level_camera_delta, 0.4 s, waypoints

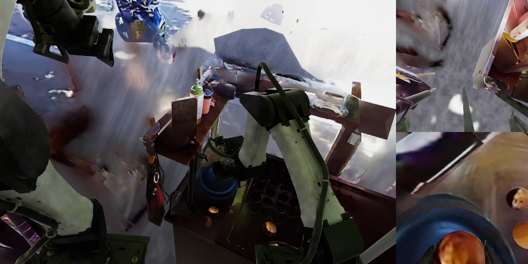R 103 737 582, -25 76 60, 92 0 39, 43. L -224 244 474, 5 88 47, 99 -1 -10, 92. Camera 548, 2 69 73, 100 -3 0

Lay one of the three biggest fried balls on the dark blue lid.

R502510503501501499499 L500500500
